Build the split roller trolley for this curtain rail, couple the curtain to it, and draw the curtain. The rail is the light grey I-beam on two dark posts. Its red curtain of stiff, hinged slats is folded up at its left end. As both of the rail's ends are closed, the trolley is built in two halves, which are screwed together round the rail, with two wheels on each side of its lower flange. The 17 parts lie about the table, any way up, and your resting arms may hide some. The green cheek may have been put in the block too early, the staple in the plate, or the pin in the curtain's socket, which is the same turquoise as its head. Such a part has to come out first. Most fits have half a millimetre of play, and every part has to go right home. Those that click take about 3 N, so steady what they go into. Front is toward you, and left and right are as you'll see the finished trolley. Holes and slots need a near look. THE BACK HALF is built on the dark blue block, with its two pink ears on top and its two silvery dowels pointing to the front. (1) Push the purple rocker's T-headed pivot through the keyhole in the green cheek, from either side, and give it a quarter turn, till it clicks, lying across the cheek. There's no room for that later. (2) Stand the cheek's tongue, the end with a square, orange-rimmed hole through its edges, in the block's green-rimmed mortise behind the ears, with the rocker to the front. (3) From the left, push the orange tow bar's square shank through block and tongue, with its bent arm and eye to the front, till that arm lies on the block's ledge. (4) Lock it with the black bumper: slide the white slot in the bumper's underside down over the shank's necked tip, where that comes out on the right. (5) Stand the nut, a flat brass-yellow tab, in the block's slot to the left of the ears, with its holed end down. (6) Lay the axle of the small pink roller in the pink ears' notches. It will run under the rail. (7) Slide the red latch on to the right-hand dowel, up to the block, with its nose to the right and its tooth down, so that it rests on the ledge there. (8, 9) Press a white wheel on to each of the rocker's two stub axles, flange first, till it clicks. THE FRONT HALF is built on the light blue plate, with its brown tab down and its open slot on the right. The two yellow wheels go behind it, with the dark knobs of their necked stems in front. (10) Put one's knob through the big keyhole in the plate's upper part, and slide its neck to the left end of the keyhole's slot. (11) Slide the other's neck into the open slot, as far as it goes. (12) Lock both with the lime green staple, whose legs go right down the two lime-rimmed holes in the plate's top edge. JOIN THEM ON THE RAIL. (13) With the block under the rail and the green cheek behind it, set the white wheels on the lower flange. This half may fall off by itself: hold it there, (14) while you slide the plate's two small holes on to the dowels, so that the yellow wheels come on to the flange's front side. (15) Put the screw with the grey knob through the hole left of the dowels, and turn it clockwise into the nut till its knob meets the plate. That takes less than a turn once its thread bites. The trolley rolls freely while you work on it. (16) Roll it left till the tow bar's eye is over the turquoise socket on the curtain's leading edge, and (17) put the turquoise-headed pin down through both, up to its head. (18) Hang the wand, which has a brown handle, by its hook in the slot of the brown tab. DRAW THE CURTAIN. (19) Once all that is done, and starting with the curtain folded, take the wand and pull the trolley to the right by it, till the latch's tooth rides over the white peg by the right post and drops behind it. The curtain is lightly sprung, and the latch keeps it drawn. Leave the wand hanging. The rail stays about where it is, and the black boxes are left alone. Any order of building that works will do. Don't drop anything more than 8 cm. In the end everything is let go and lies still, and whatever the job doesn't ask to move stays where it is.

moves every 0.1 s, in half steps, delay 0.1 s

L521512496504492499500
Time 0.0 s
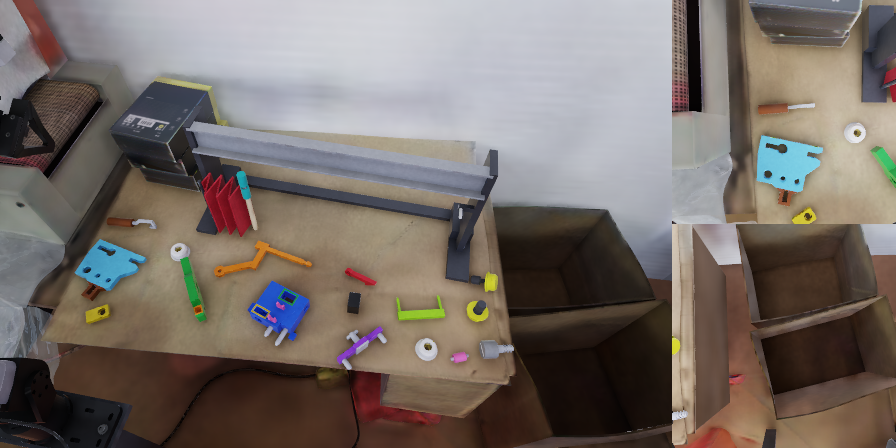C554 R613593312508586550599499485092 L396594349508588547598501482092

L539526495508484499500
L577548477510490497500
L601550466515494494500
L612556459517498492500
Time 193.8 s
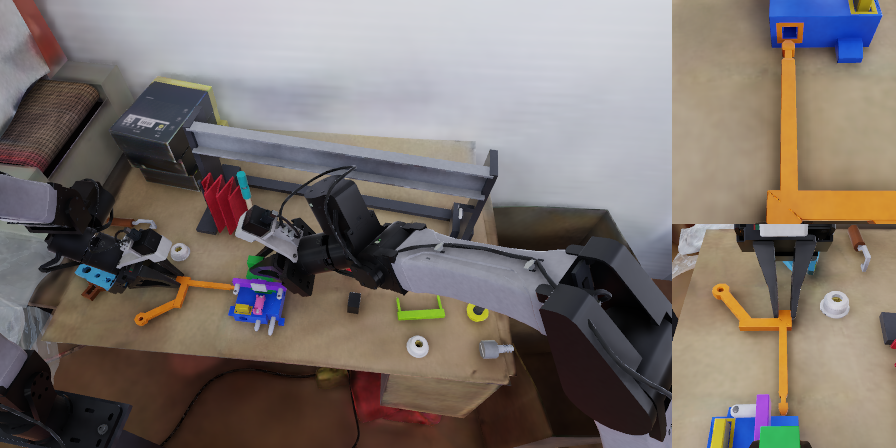C554 R468643330414550511512499599014 L430665336580560492489501401015

R559664445459502453490
R559664445459502453490 L500500498
R559664445459502453490 L500498498
R559664445459502453490
R559664445459502453490
R559664445459502453490
R559664445459502453490
R559664445459502453490
R559664445459502453490
R559664445459502453490
R559664445459502453490
R559664445459502453490 L508500503
R559664445459502453490 L513500506500496500490
R559664445459502453490 L518502502500498500490
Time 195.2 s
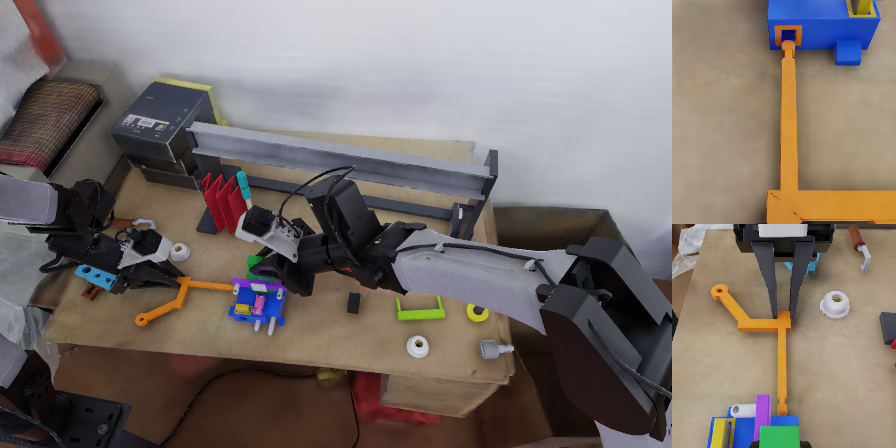C554 R468643330414550511512499599014 L431665335580560491489500401015

R559664445459502453490 L520500500
R559664445459502453490 L516500502
R559664445459502453490 L508502503
R559664445459502453490 L500504504
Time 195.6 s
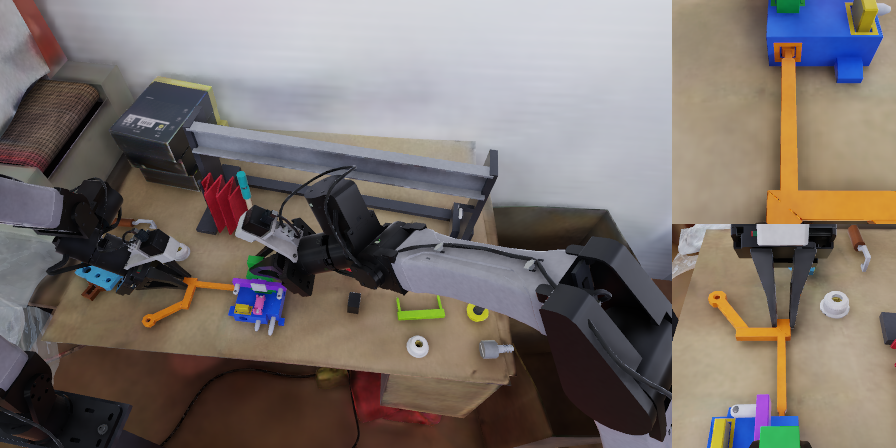C554 R468643330414550511512499599014 L434665335580559491489500401015

R559664445459502453490 L496504503
R559664445459502453490 L496504503
R559664445459502453490 L496504503
R559664445459502453490 L496504503
R559664445459502453490 L496504503
R559664445459502453490 L498502504
R559664445459502453490
R559664445459502453490
R559664445459502453490
R559664445459502453490
R559664445459502453490
R559664445459502453490 L511502505
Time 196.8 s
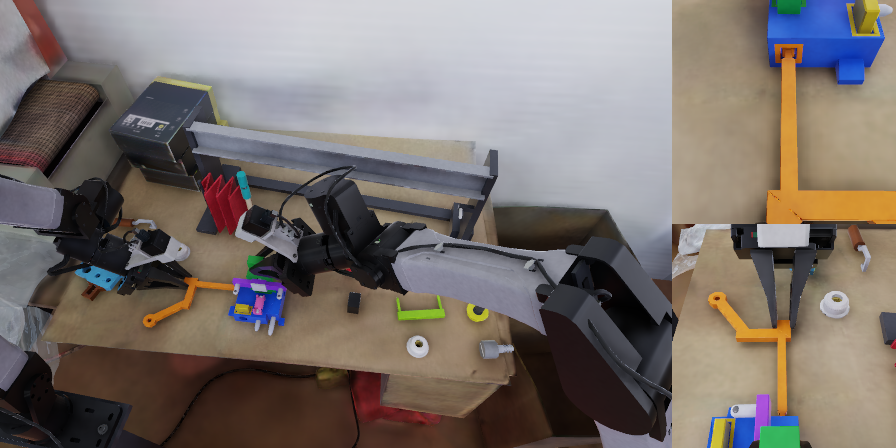C554 R468643330414550511512499599014 L434665335580559492489500401015

R559664445459502453490 L523502509502496500490
R559664445459502453490 L533502510
R559664445459502453490 L539500509
R559664445459502453490 L539498509
R559664445459502453490 L539498509
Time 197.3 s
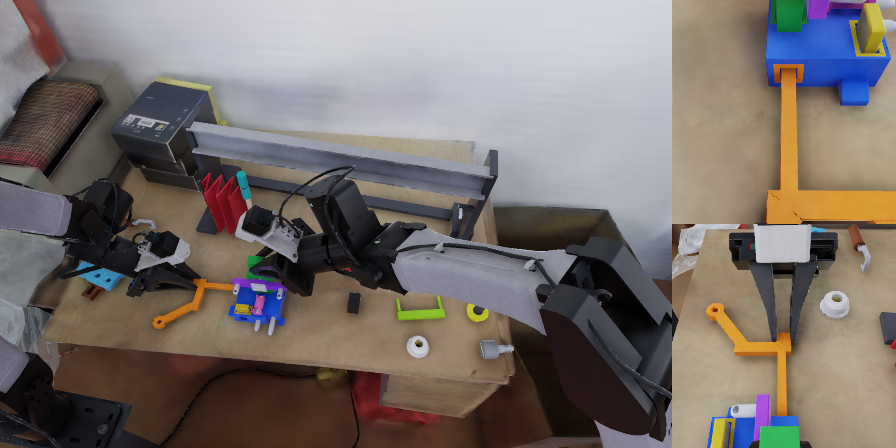C554 R468643330414550511512499599014 L439665334581559492490500400015

R559664445459502453490 L543498507
R559664445461502453490 L547498508
R559664443461502453490 L549498508
R559664443461502453490 L548498506
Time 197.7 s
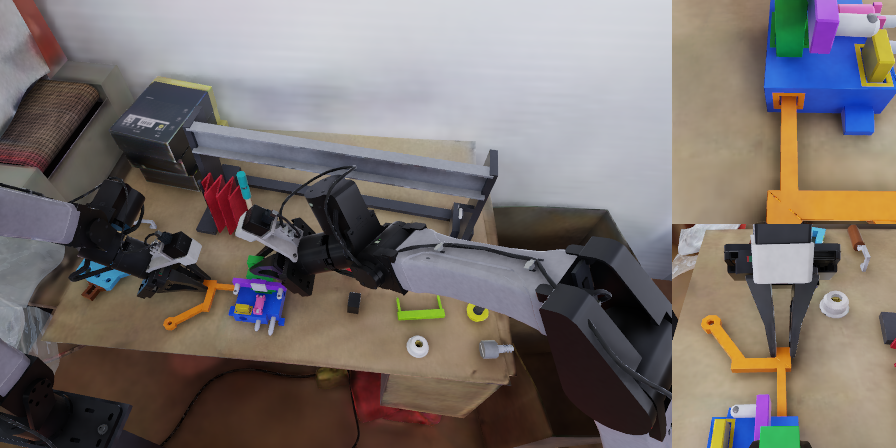C554 R468643330414550511512499599014 L445665333580559492490500400015

R559664443461502453490 L552500506504500500490
R559664443461502453490 L550500506
R559664443461502453490 L552500504
R559664443461502453490 L550500500502500498490
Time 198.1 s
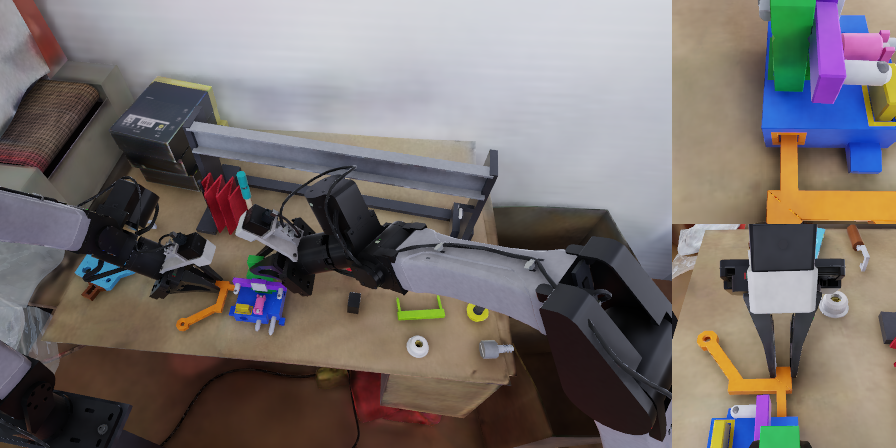C554 R468643331414550511513499599014 L450665333580560492489501401015

R559664443461500453490 L538496499500500496490
R559664443462500451490 L527490495497502494490
R559664443462500451490 L521488495499502492490
R559664443462500451490 L523484493499504490490
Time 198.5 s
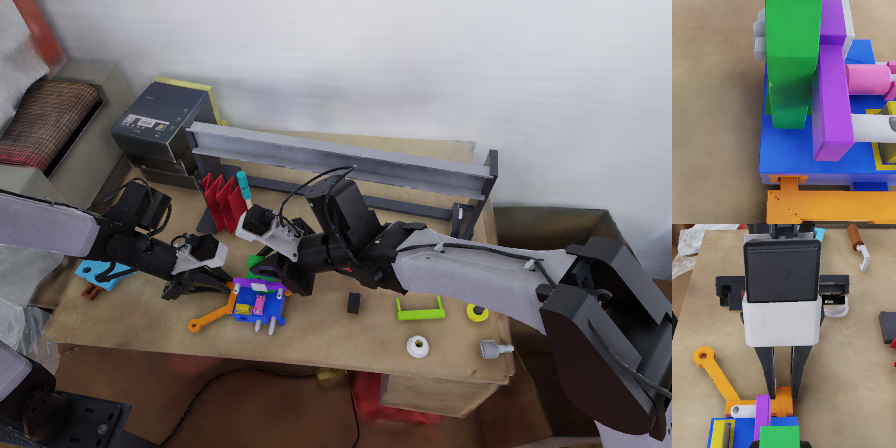C554 R468643331414550511513499599014 L453665333580560492490500401015

R559664443461500453490 L521484495501504490490
R559664443461500453490 L521484495501506490490
R559664443462500451490 L521484495501506492490
R559664443462500451490 L521484495501506492490
R559664443461500453490 L521484495501506492490
R559664443461500453490 L521484495501506492490
R559664443462500451490 L521484495501506492490
R559664443462500451490 L521484495501506492490
R559664443462500451490 L516494498502504496490
R559664443461500453490 L510504503504502502490
R559664443461500453490 L518494500504506497490
R559664443462500451490 L526482499505510491490
R559664443462500451490 L532478498505512489490
R559664443461500453490 L537474496506514487490
R559664443461500453490 L537474496506512487490
R559664443462500451490 L535474496506512487490
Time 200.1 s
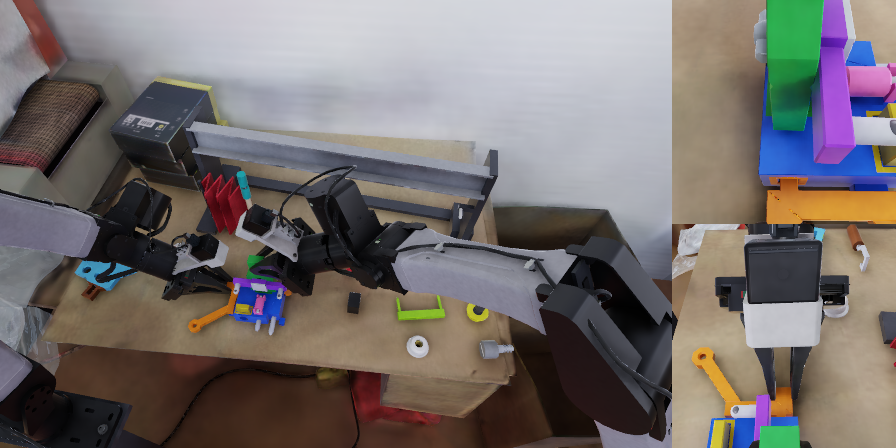C554 R468643331414550511513499599014 L454665333580560492490501401015

R559664443462500451490 L531476498504512486490
R559664443462500451490 L529476497504512486490
R559664443461500453490 L529476497504512486490
R559664443461500453490 L529476497504510486490
R559664443462500451490 L529476497504510486490
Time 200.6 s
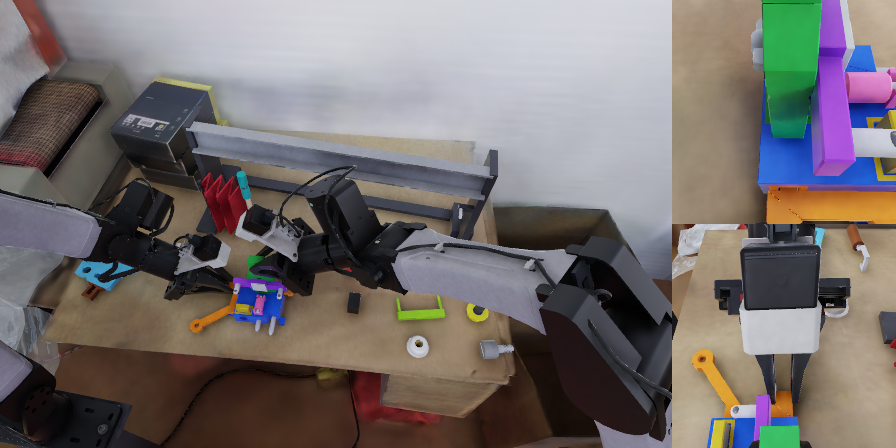C554 R468643331414550511513499599014 L454665332580560492489501401015

R559664443462500451490 L524476499504510486490
R559664443462500451490 L524476499504510486490
R559664443461500453490 L512488499501504494490
R559664443462500451490 L500500500500500500490
R559664443462500451490
R559664443462500451490
R559664443462500451490
R559664443462500451490
R559664443462500451490
R559664443462500451490
R559664443462502451490
R559664443462500451490
R530582471481500475490
R500500500500500500490
R500502500500500500515
R502508498498500498515
R502508498498500498513
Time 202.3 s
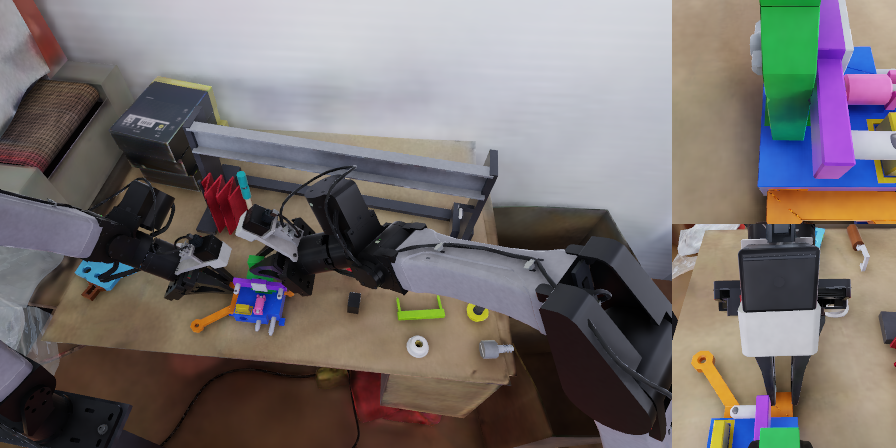C554 R468643331414550512513499599027 L455665332580560491488501401015

R502506498
R502504498 L498500504
R502504498 L498500504
R511500495 L498500504
R519496492 L498500504
R531488490
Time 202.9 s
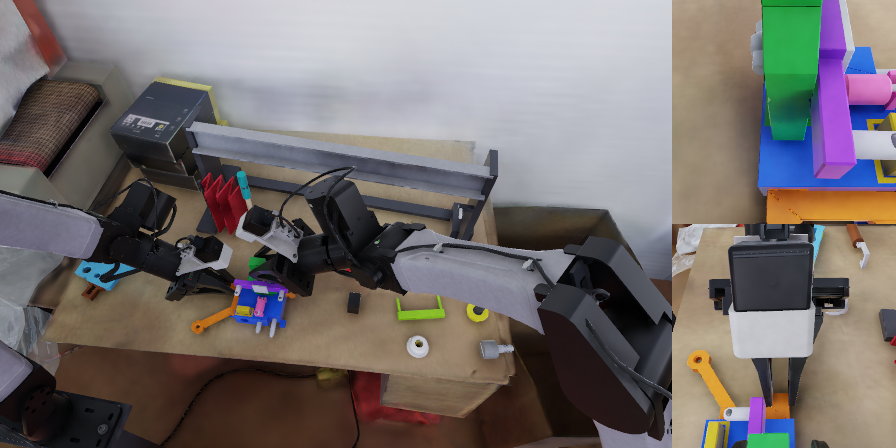C554 R468645330415551511513500599027 L455665332580560491488501401015

R544478489498498498500
R551456492
R555432495503500504500
R558420505505510507500
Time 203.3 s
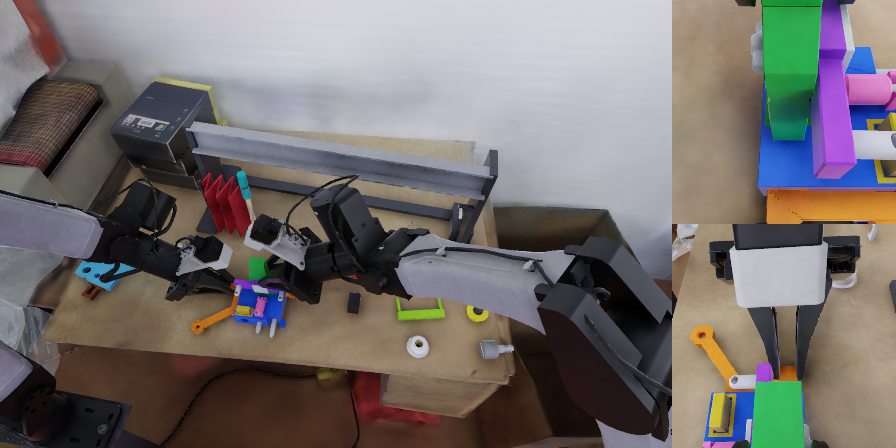C554 R473646330416553511515502599027 L455665332580560491488501401015

R557422511507520507500
R558434505505546511500
R560442505502572512500
R565454494502588514524
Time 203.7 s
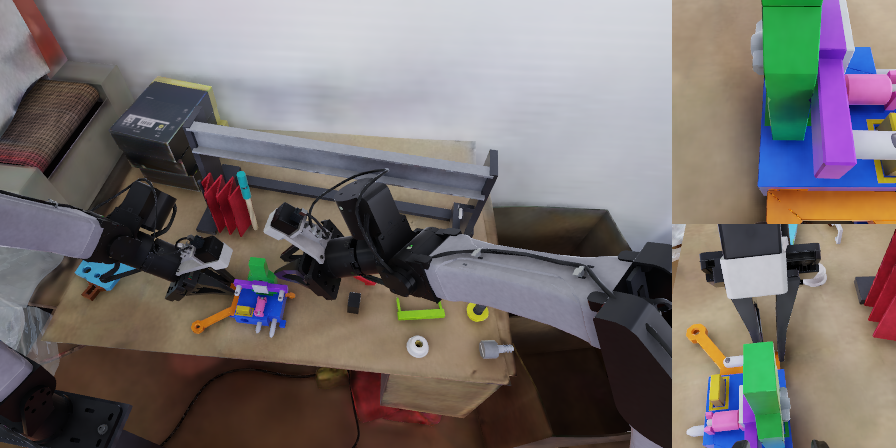C554 R482643329420554525531502595027 L455665332580560491488501401015

R560456487504594515524
R567472480506598515513
R578486486506602513500
R589502485509604509500
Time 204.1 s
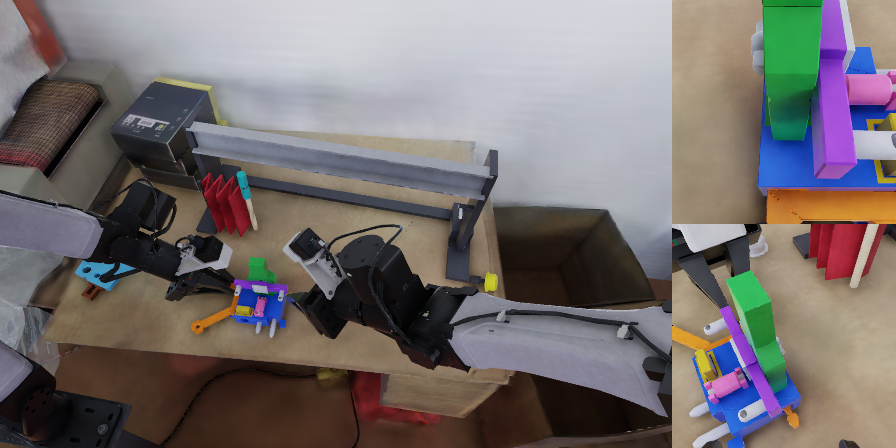C554 R489647320440555557570502572051 L455664332580559491488501401015

R597510484511606505500
R600512486514606504500
R604518487516606502500
R604530493514606498500
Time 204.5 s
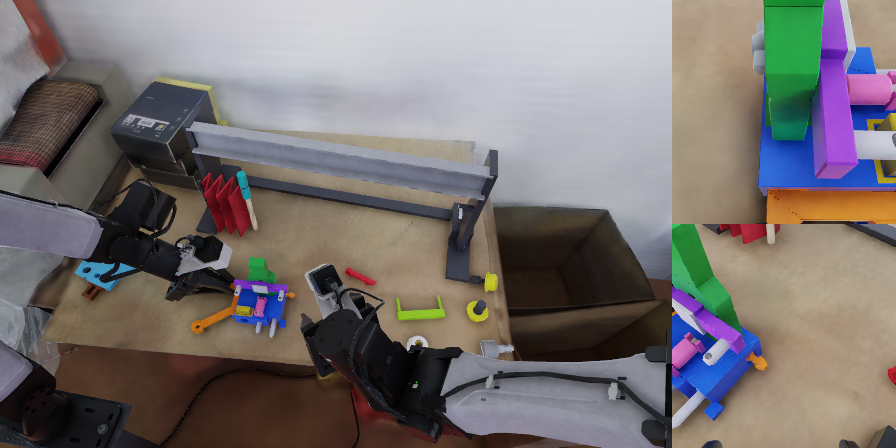C554 R496649314465552578592502540051 L455664332580559491488501401015

R597544496511604493500
R578534504509590495500
R570522505506578497500
R559518513507556495500
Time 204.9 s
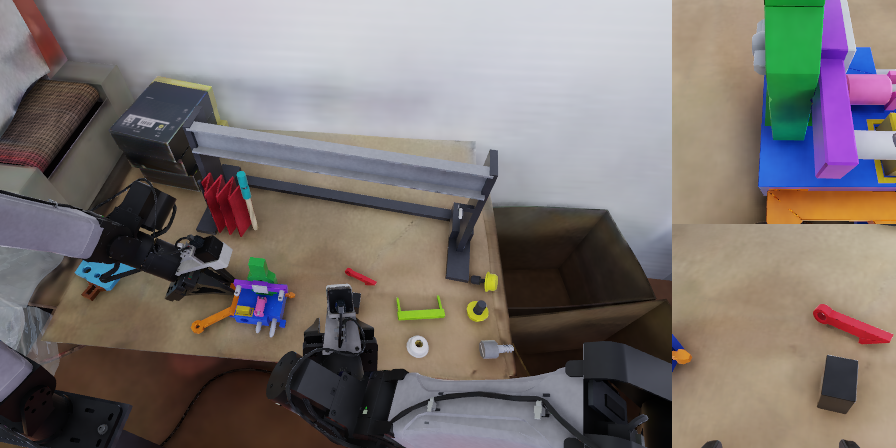C554 R501658314501552586600505495051 L455664332580559491488501401015

R546516518505536491500
R545510514504520486500
R539500509504514484500
R535490508506510485500
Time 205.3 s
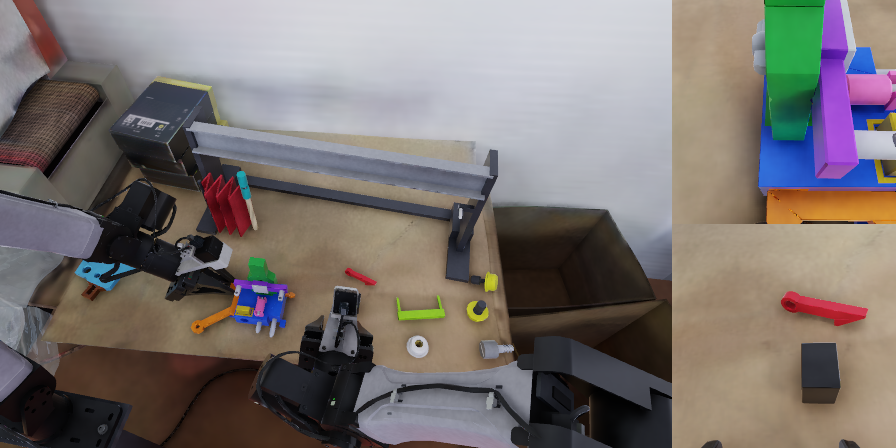C554 R502660315507552585599507487051 L455664332580559491488501401015

R533490510506508485500
R535492508504508482500
R533492508504506482500
R529494508504506484500
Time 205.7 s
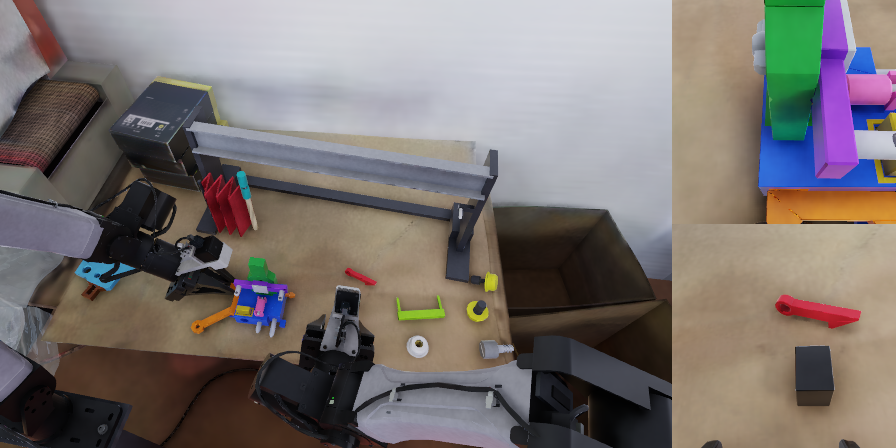C554 R504660315510551586599506485051 L455664332580559491488501401015

R522494505501504488500
R514496502501502492500
R506498499
hold
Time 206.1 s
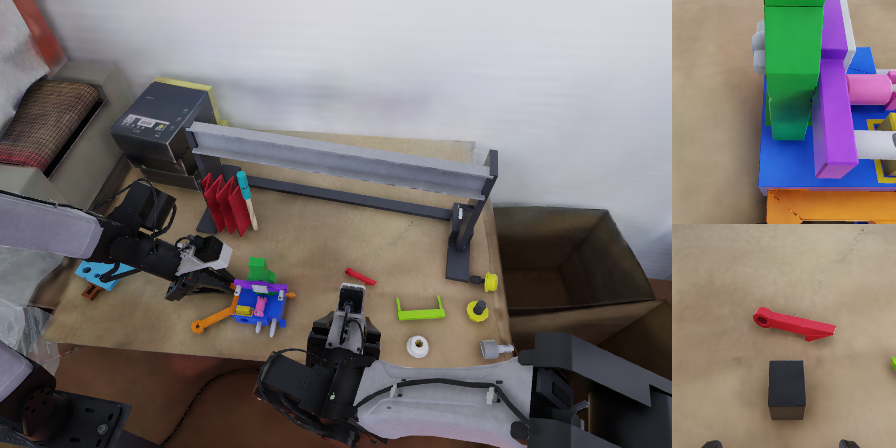C554 R506659316514549586599500483051 L455664332580559491488501401015

hold
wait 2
R495510522500498502500
R492520545501496504500
R497528554
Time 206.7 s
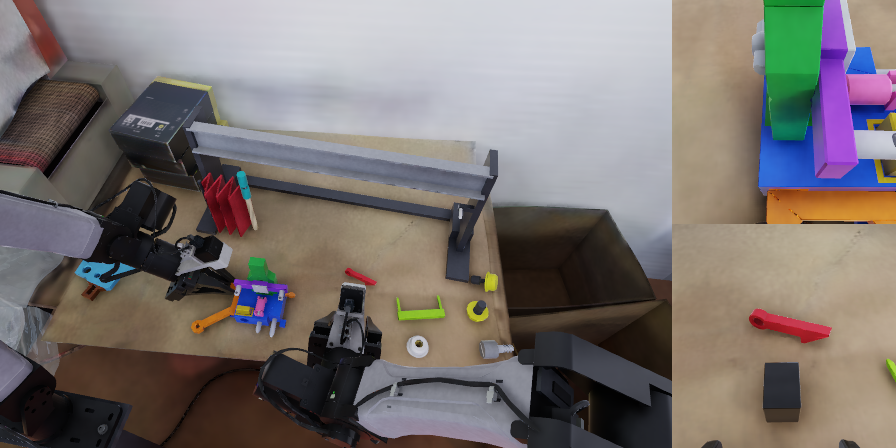C554 R507659320516548586598501482051 L455664332580559491488501401015

R502534549498496500500
R505536529496494498500
R502536514494492497500
R500530504492492499500
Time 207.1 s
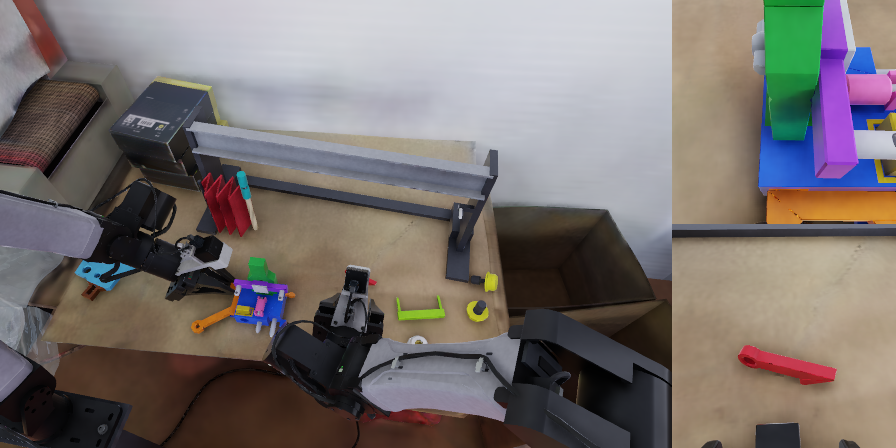C554 R509662326518547587598500480051 L455664332580559491488501401015

R496526500492492499500
R492524497492492501500
R493524495492492501500
R493524495494492501500
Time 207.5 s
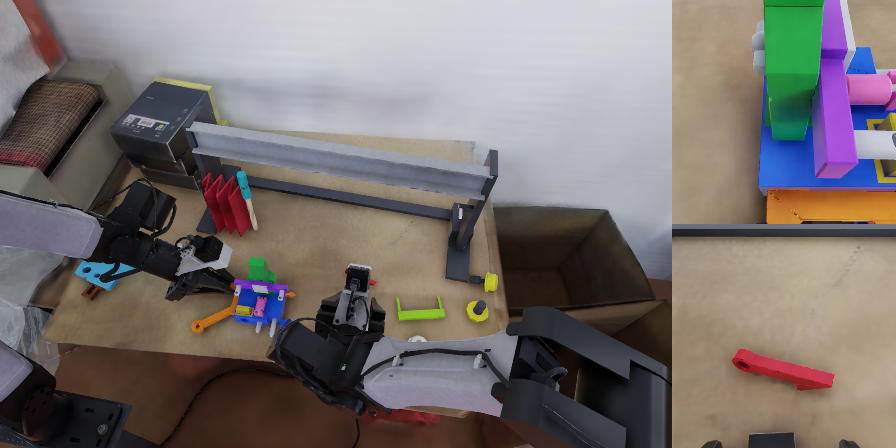C554 R510662326518547587598500480051 L455664332580559491488501401015

R493524495492492501500
R495520495494494499500
R496514498496496500500
R498506500
